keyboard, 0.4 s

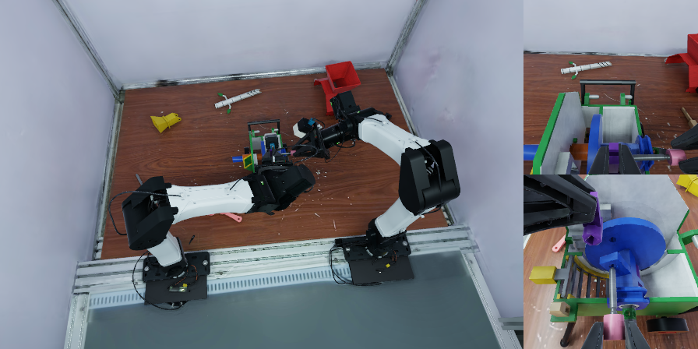R 92 781 485, -85 52 -10, -9 4 100, 15. L 12 734 451, -9 32 94, 100 -2 10, 6. Camera 936, -2 89 46, 100 2 0

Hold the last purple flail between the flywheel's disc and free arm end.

R> a3 x15 L> x6
